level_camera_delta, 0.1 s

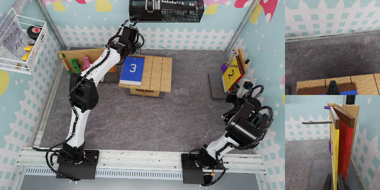R 484 771 481, 13 11 99, 99 0 -13, 11. L -40 724 702, 23 67 70, 97 -12 -21, 0. Camera 922, 0 87 48, 100 0 0

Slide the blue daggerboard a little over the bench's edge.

R500500500500500500499 L484530505493501514500
